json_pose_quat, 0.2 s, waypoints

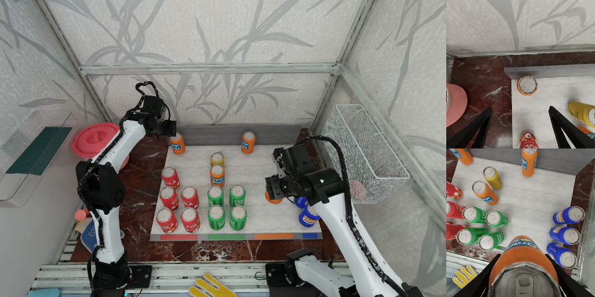R 223 -238 260, 49 13 -87, 22 -98 -2, 66. L 538 200 212, 61 -4 -79, -4 -100 2, 83. Camera -130 -57 877, 64 0 -77, -1 -100 -1
{"right": {"position": [0.223, -0.238, 0.260], "rotation": [0.037, -0.960, -0.104, -0.257], "gripper": 0.066}, "left": {"position": [0.538, 0.200, 0.212], "rotation": [0.017, 0.947, -0.016, 0.321], "gripper": 0.083}}

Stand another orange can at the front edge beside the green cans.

{"right": {"position": [0.206, -0.270, 0.266], "rotation": [0.020, -0.959, -0.053, -0.279], "gripper": 0.050}, "left": {"position": [0.562, 0.189, 0.200], "rotation": [0.013, 0.949, -0.032, 0.314], "gripper": 0.084}}
